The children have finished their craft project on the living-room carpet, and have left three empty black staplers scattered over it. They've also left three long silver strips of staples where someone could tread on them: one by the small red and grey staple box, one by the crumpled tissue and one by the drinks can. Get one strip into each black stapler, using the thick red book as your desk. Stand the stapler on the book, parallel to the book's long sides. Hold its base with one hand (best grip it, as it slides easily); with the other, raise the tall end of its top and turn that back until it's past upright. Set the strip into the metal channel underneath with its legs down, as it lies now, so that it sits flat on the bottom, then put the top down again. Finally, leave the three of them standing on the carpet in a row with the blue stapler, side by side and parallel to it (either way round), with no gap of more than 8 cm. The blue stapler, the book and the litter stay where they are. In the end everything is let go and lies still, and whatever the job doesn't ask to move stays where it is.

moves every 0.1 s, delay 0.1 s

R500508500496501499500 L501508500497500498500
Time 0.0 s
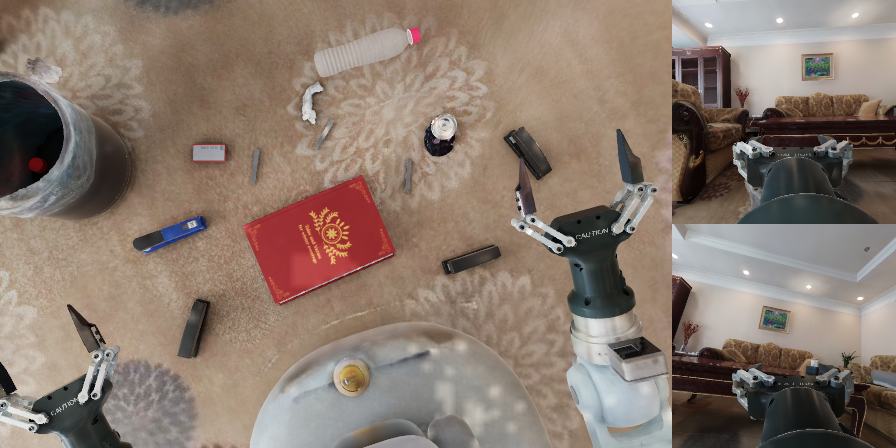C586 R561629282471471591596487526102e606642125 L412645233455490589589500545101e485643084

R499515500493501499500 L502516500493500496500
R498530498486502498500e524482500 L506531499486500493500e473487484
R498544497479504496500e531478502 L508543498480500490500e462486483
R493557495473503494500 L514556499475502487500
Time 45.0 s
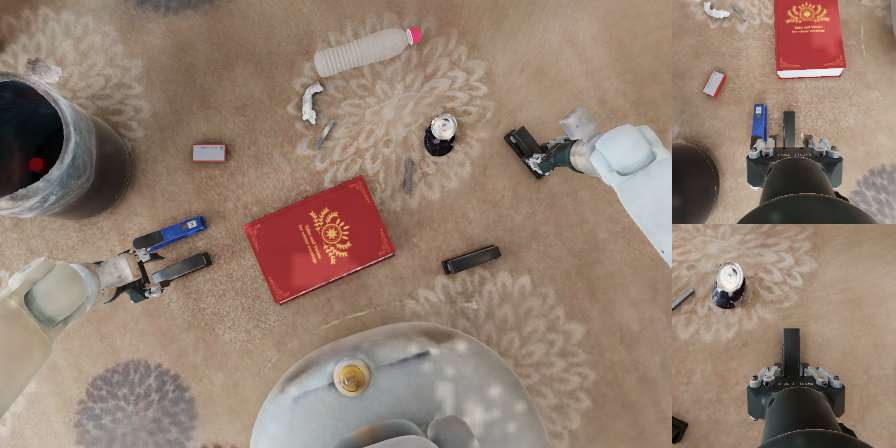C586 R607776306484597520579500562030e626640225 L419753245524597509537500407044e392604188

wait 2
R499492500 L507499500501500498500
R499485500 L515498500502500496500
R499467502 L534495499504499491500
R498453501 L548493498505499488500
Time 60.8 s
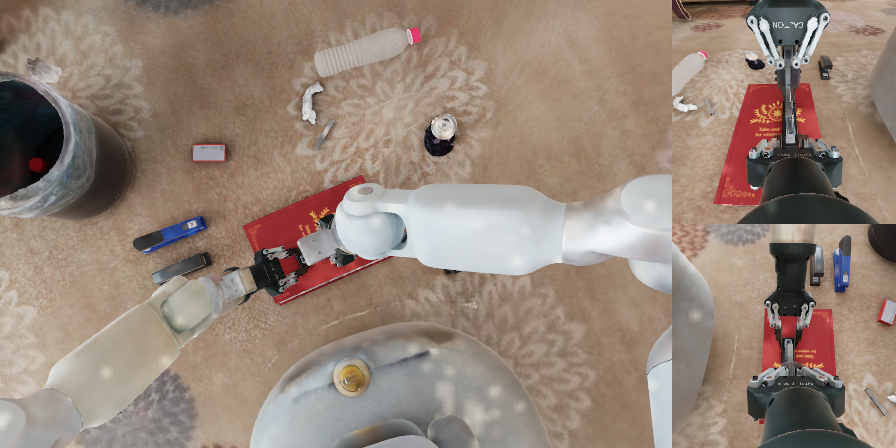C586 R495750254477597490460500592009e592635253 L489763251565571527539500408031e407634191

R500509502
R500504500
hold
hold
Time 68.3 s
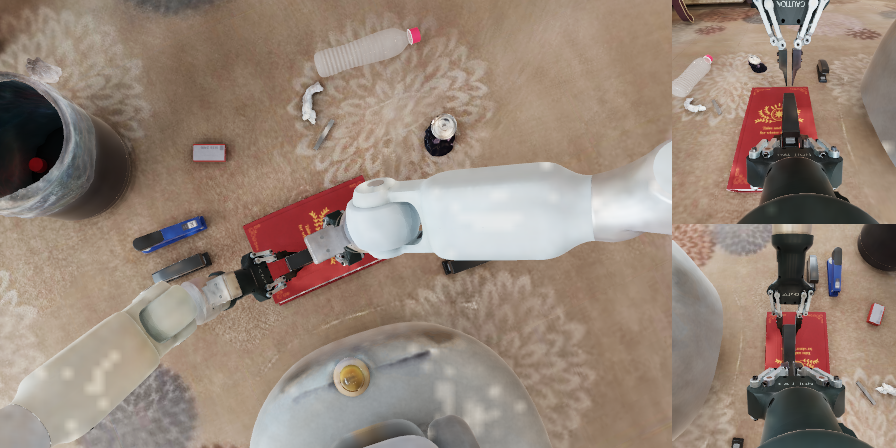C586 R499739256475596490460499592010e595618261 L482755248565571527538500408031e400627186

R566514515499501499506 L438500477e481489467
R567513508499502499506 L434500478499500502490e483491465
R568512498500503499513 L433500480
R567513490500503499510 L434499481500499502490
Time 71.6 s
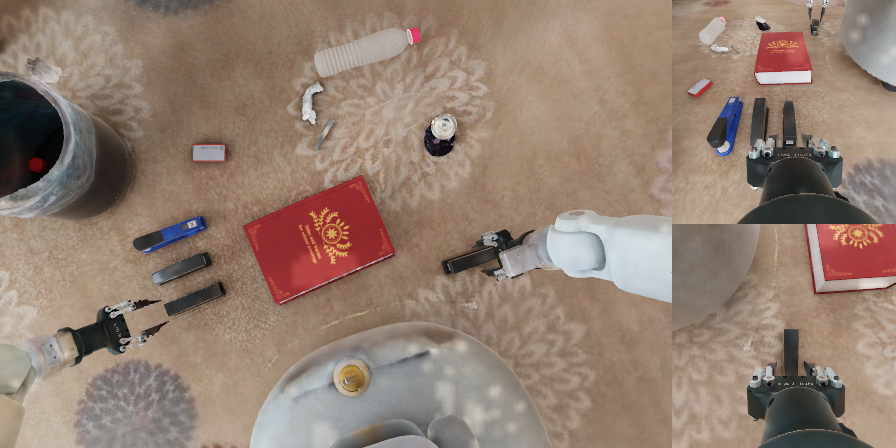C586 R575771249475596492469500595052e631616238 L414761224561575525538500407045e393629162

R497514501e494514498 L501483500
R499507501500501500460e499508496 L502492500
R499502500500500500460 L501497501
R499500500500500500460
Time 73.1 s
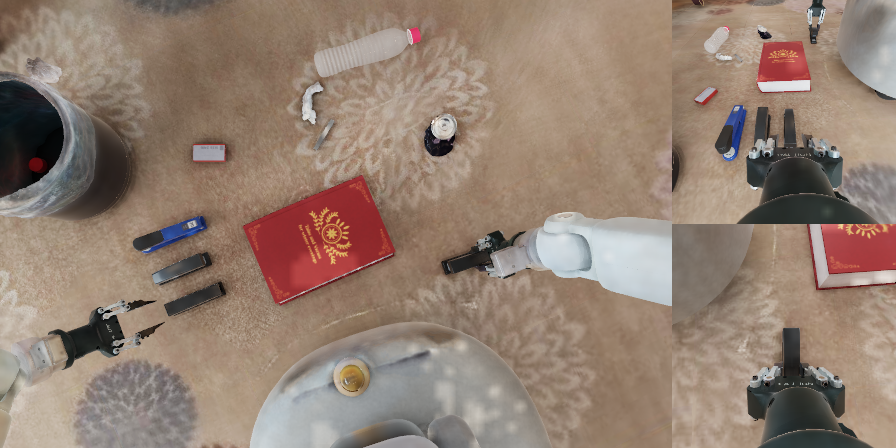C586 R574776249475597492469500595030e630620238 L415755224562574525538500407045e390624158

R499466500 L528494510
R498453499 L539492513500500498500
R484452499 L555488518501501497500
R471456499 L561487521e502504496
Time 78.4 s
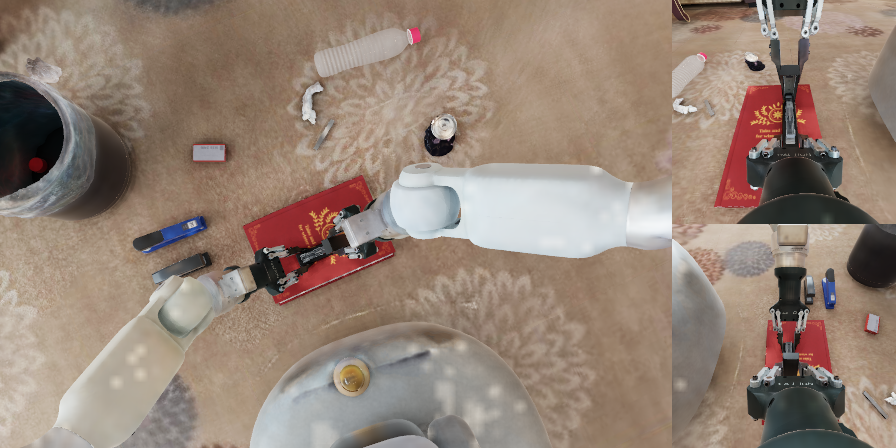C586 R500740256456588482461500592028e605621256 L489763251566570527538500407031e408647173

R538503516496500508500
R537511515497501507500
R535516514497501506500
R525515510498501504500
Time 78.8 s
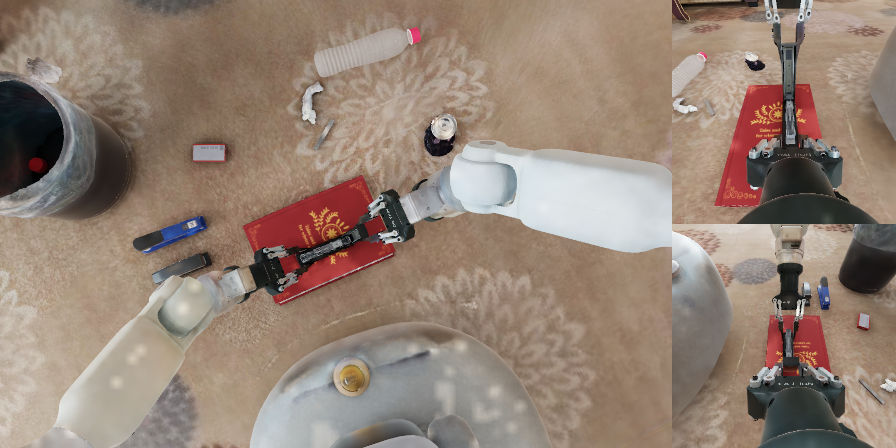C586 R513740261444580477461499592028e616619251 L489763251566570527538500407031e408647173

R518513507498501502500e505509492
R507506501e503507495
R503503500
hold
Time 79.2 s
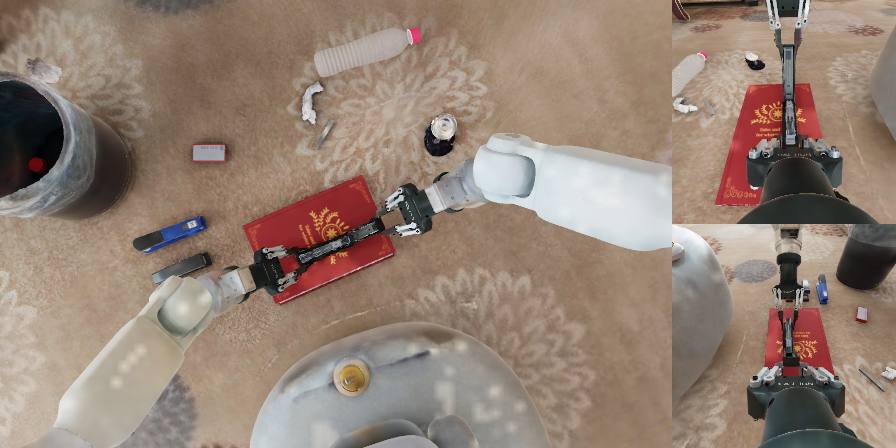C586 R519744264442578476462500592028e618621248 L488763251566571527538500408031e408646173

R499500498
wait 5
R499500499500500500519
R499500499500500500519
R499499500500500500514
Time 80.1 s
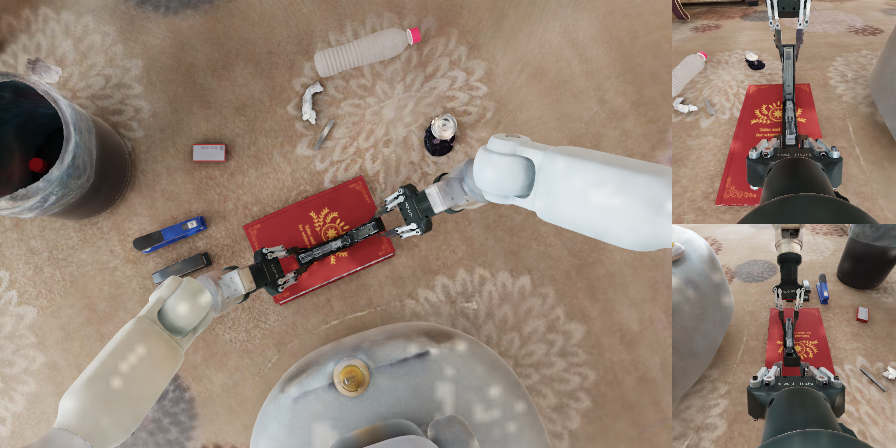C586 R519744263442578476462500592037e618621248 L488763251566571527538500408031e408646173

hold
hold
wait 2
R505493503
R510487505
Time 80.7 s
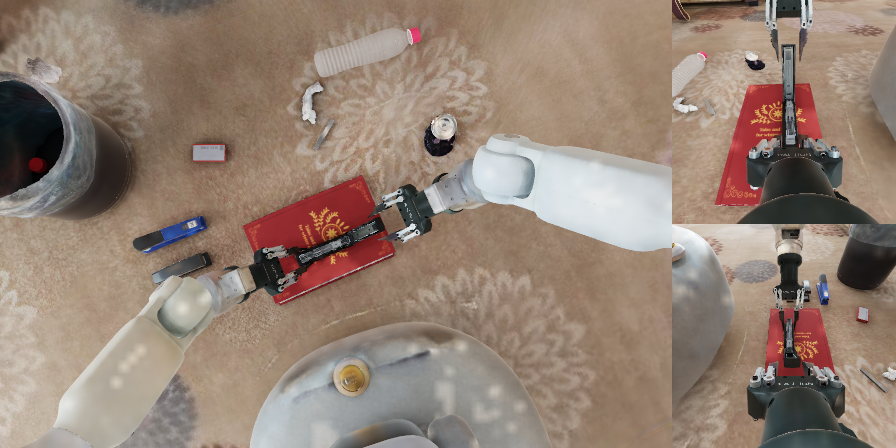C586 R519744263442578475461500592046e618620248 L488763251566571527538500408031e408646173

R520474510
R525464512
R522465516501505500500
R514470516500509499500
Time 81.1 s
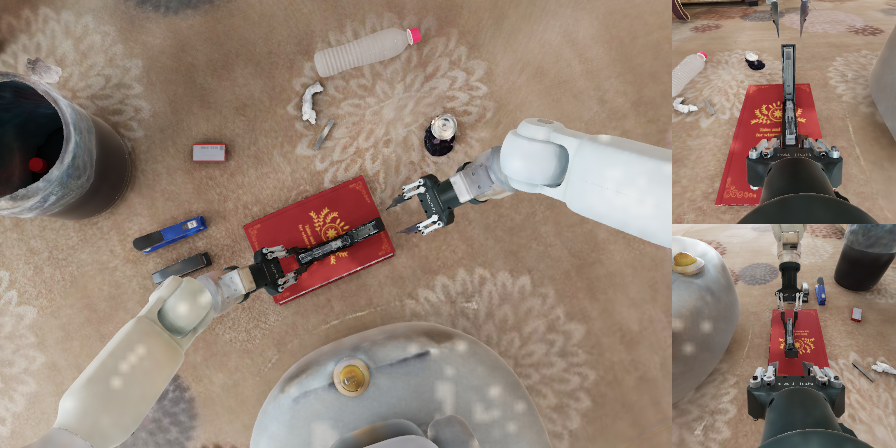C586 R528733267442578476463501593046e625613246 L488763251566571527538500408031e408646173

R501481515499517497500
R490490519499525495500
R482496517497531494500e506509490
R478497518496536494500e502516492
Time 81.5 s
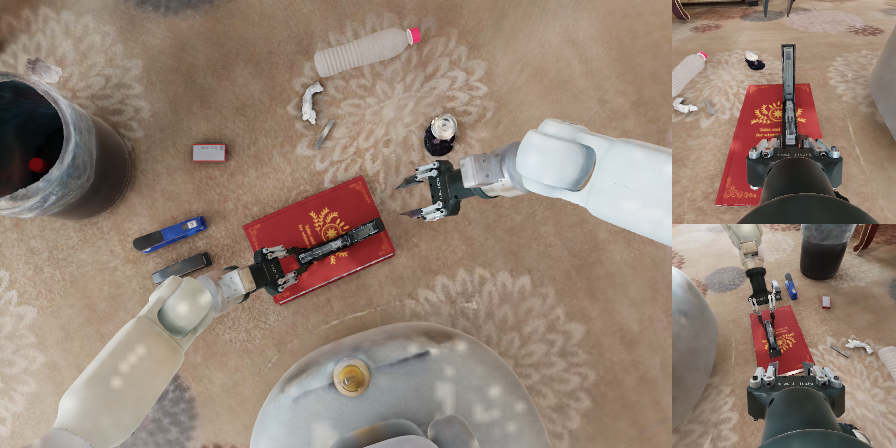C586 R528727276443582493493504600046e631610242 L488763251566571527538500408031e408646173

R476500518495537495500
R475504517494536495500
R477511519493536496500
R477516520492536498500
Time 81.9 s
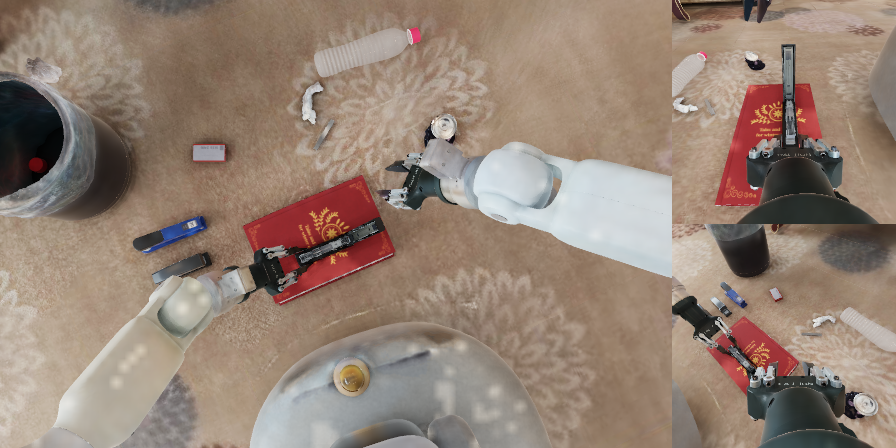C586 R520729285453587516548510587046e627619241 L488763251566571527538500408031e408646173

R479525522492537498494
R480530523492537498494
R481533523491537500493e456536504
R482533525491538501500e453533502
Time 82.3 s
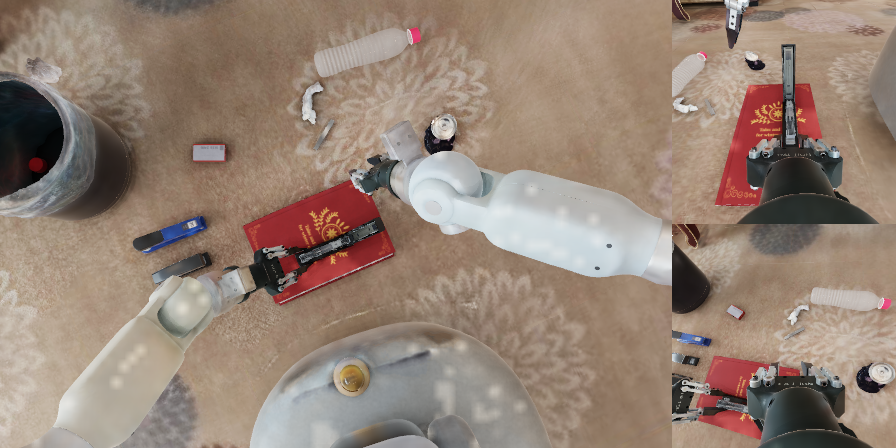C586 R510739293467591527586517548041e612636242 L488763251566571527538500408031e408646173

R484533527492538501494
R483533525492538503495
R486532523493536504494
R487531522494534504500
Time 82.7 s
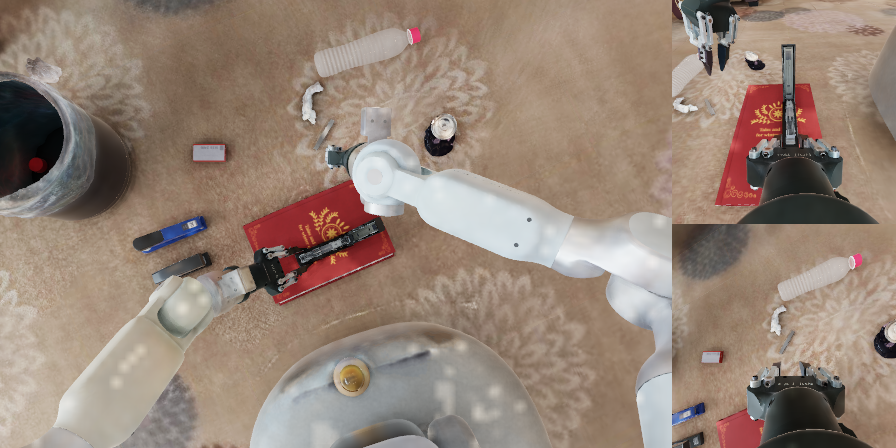C586 R501751304479593531597524494034e592648241 L488763251566571527538500408031e408646173

R491527517495527503500
R494522514496522502500e464513491
R499516510497516501500e475509493
R500511505498511501500
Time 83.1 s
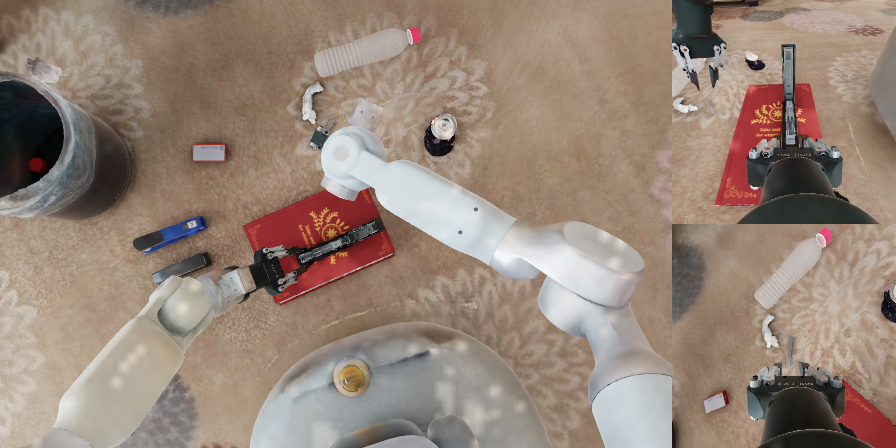C586 R496760310485594532587528459031e576655239 L488763251566571527538500408031e408646173

R503506503499506501500
R502503501
R502502500
R502502500
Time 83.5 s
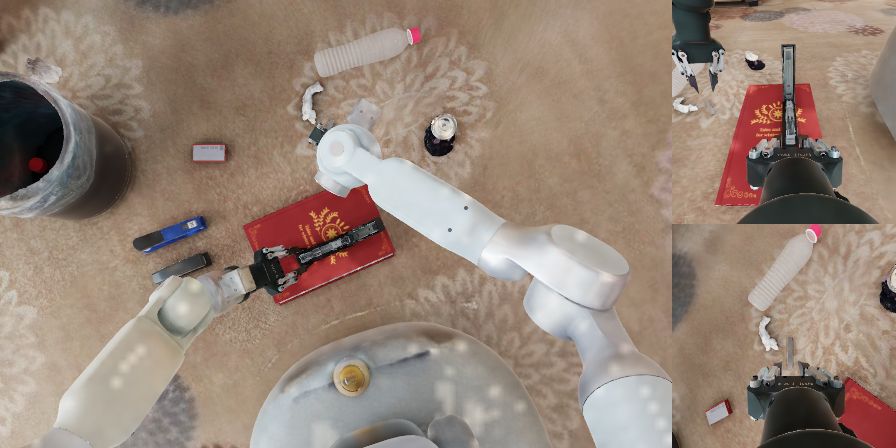C586 R496761311486594532583528452031e573656238 L488763251566571527538500408031e408646173

R502502500
R502502500
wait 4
R499505502
R499510505
R499519509500502499500
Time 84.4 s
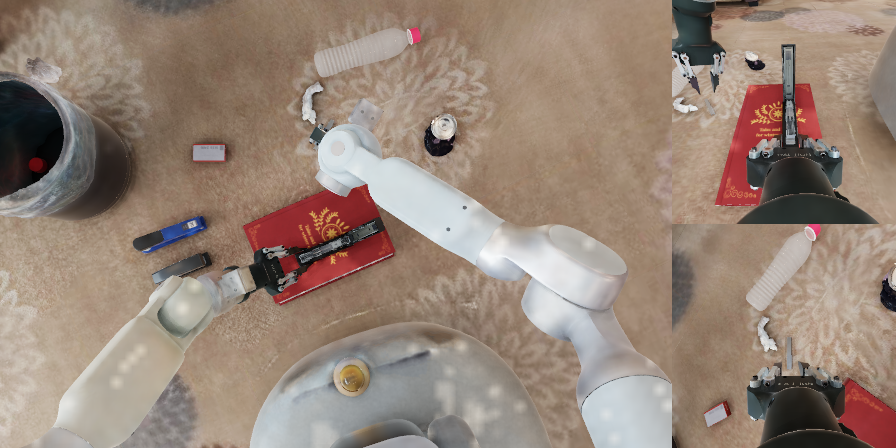C586 R496763312486594531583528452031e571656238 L488763251566571527538500408031e408646173

R500525513500503499500
R501525510
R504522509
R504516507500500498490
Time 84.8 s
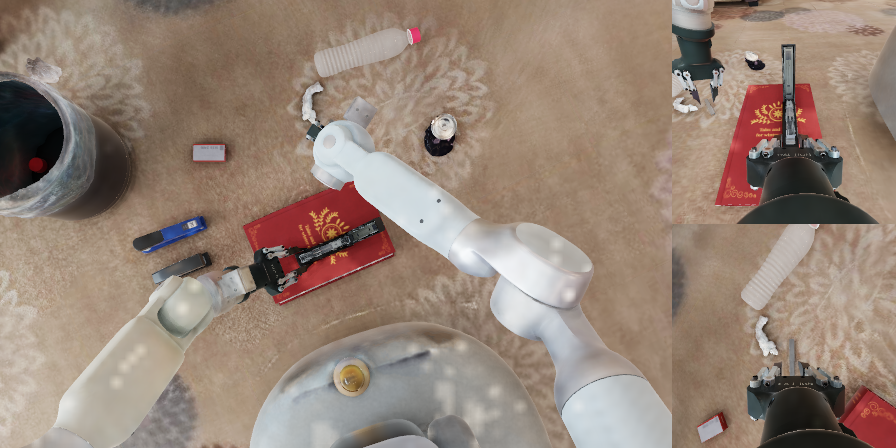C586 R494772316486594531582529450031e561655238 L488763251566571527538500408031e408646173

R503511505500500498490
R503507505501501499491
R502505503
R502503502
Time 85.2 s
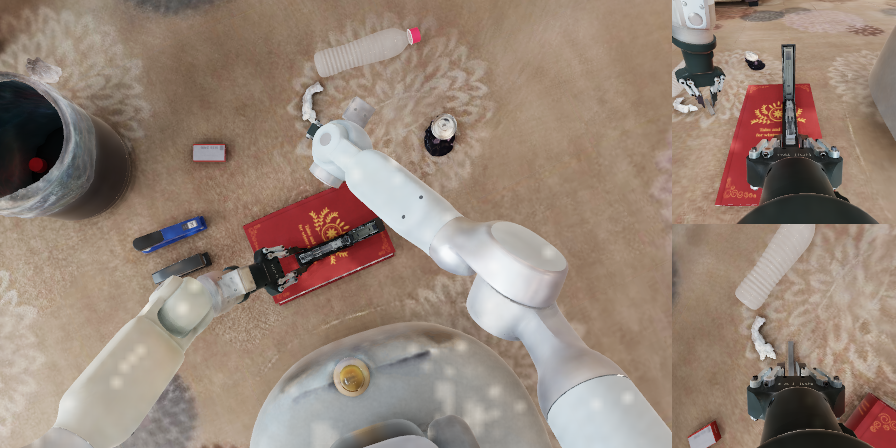C586 R494776317487594532582528449021e554654238 L488763251566571527538500408031e408646173

R502501501
R502500500
R502500500
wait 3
R501501500
R501503500
R501503500
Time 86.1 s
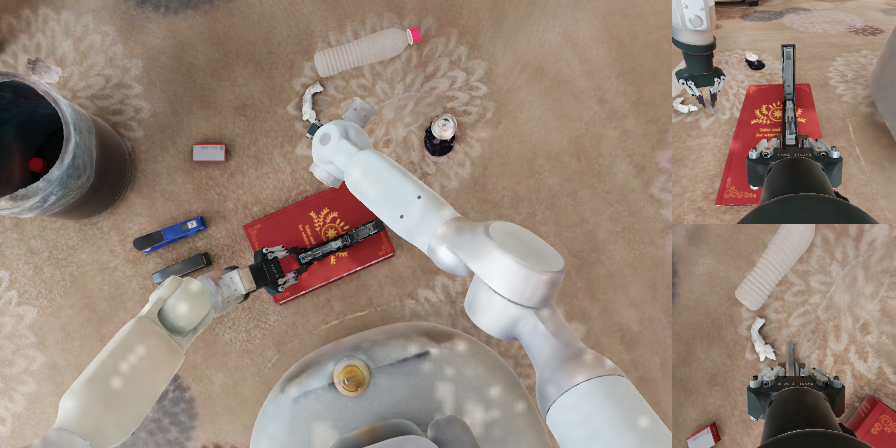C586 R494777318488594532582528450020e553653238 L488763251566571527538500408031e408646173

R502502499
R502502499
R501502499
R502502498
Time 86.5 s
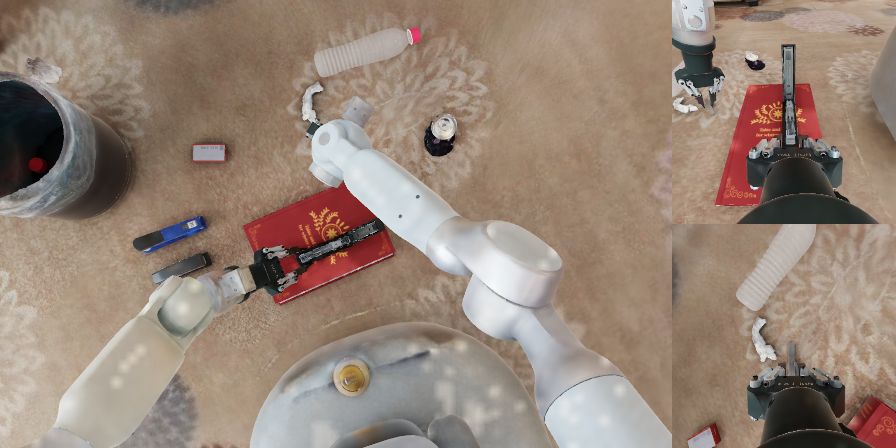C586 R494777318488594532582528450019e553653238 L488763251566571527538500408031e408646173

R502502498
R501502498
R501502499
R501502499
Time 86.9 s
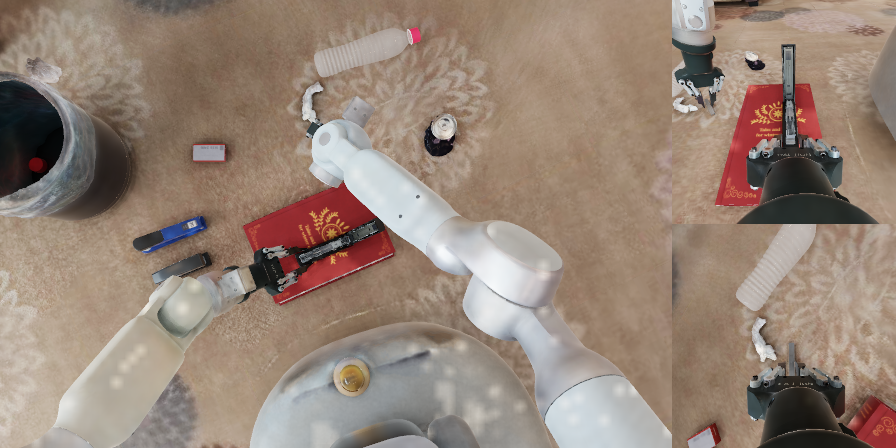C586 R494777318488594532582528450019e553653238 L488763251566571527538500408031e408646173

R502502499
R502502498499500500481
R501501498499500500481
R500500500500500500490
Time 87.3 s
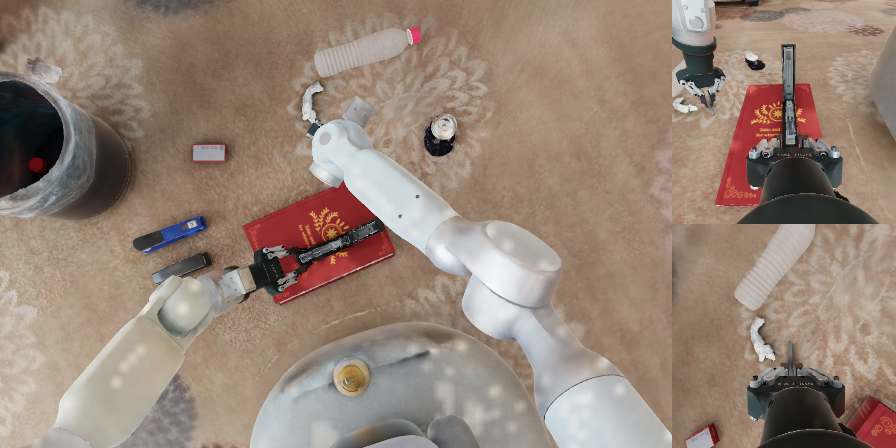C586 R495777317488594532582528450010e553653238 L488763251566571527538500408031e408646173

R500500500500500500492
R500500500500500500492
R500500500500500500492
R500492500
R500485500
R496466502
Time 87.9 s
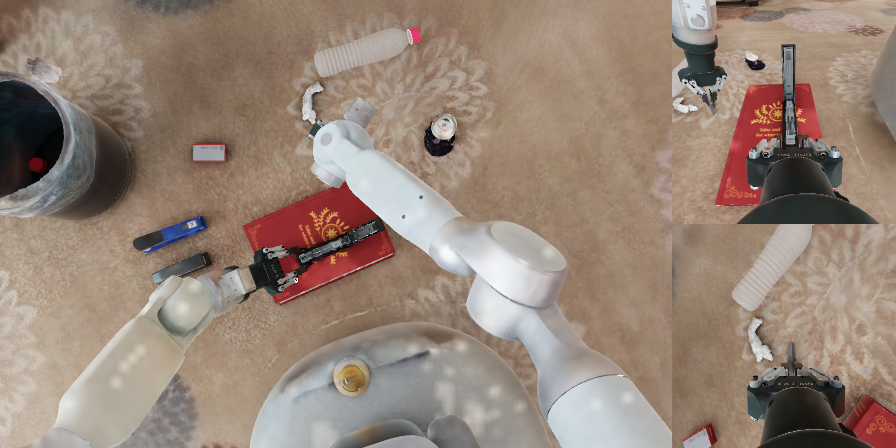C586 R496776317489594531582526449010e556654239 L488763251566571527538500408031e408646173

R492451501501498502492
R496446494501490503492
R501449484501482502492
R513463473502473501492
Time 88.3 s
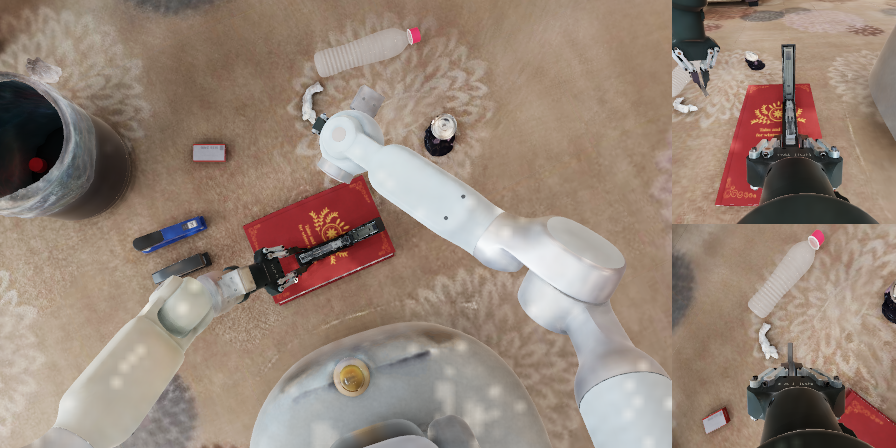C586 R499760315487594530586526456010e574653240 L488763251566571527538500408031e408646173

R517475466502466502492
R526483461502464501492
R527483461502463501492
R522483460502463501492
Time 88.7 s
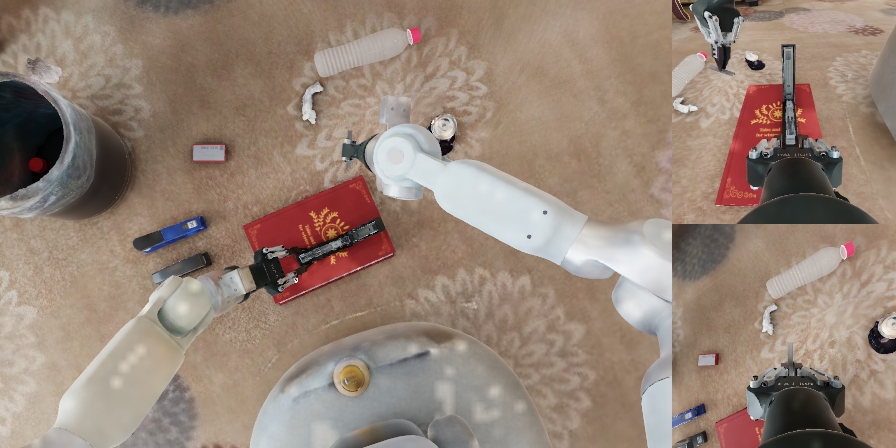C586 R509751301473594522596527502010e599647240 L488763251566571527538500408031e408646173

R520484463502463501492
R507486467502463501492
R499489471502463501492
R481491474501463502492e489469531
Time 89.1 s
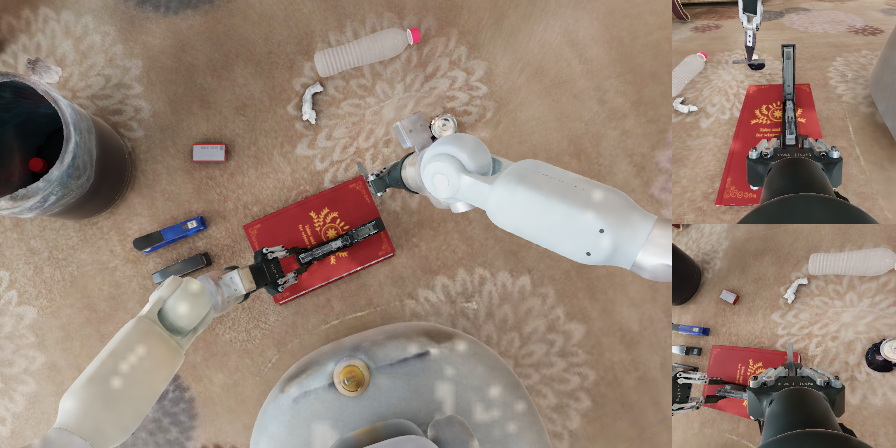C586 R516747286464593507580527553010e612636242 L488763251566571527538500408031e408646173

R474494479501464501492e473466540
R466495485503463501492
R462497486502463501492
R460498486501464501492
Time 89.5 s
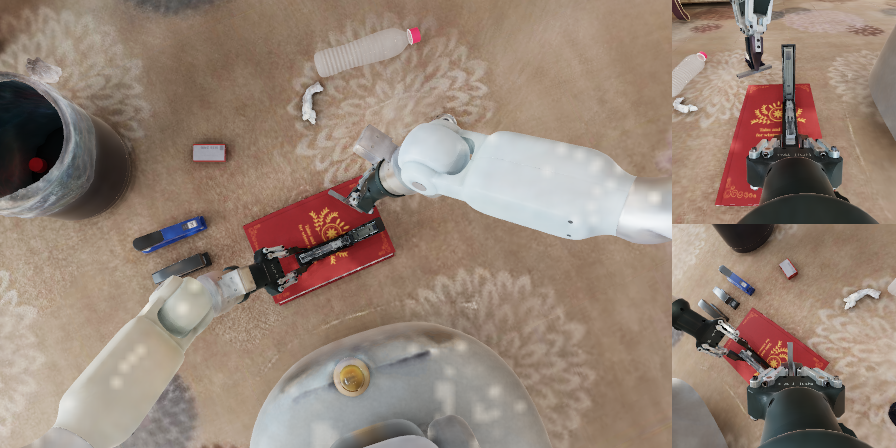C586 R504745275463592487540528587010e601626255 L488763251566571527538500408031e408646173

R460498489502464501492e433479527
R472499483501466501492e442478521
R485499479502468501492
R504502471501473501492
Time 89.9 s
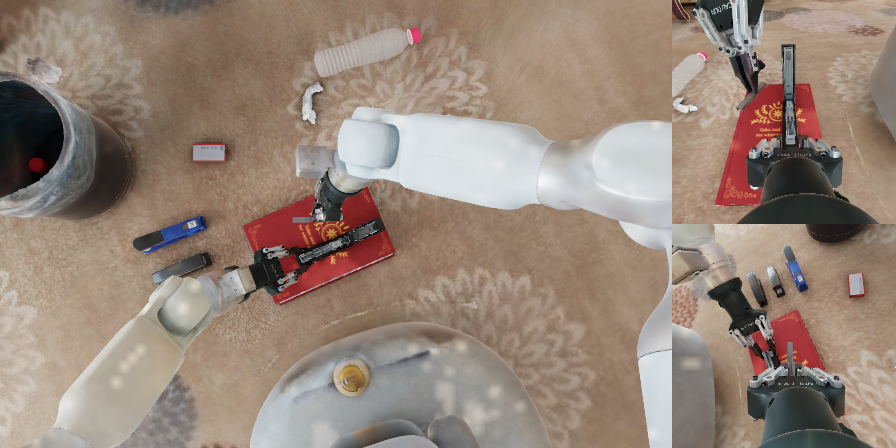C586 R490745267471591470490528596010e579620264 L488763251566571527538500408031e408646173

R514502463500476501492
R516511470500483500492
R509517479499489500492
R504517490499495500492
